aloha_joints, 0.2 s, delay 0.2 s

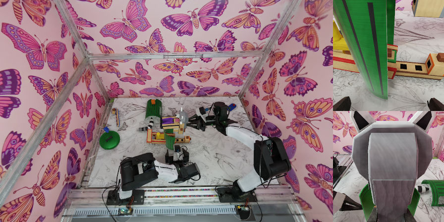R joints 15 94 58 11 -73 -25, 331 -50 234, 1 99 -12, 100 -1 0, 28. L joints -75 108 48 -5 -69 -63, 237 20 61, 94 9 -33, 9 -100 0, 92. Camera -105 73 888, 62 0 -78, -2 -100 -1
[-1.309, 1.893, 0.846, -0.089, -1.202, -1.105, 0.98, 0.269, 1.637, 1.019, 0.186, -1.270, -0.429, 0.29]

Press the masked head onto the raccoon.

[-1.307, 1.894, 0.832, -0.089, -1.232, -1.090, 0.98, 0.291, 1.681, 0.966, 0.313, -1.248, -0.397, 0.00]
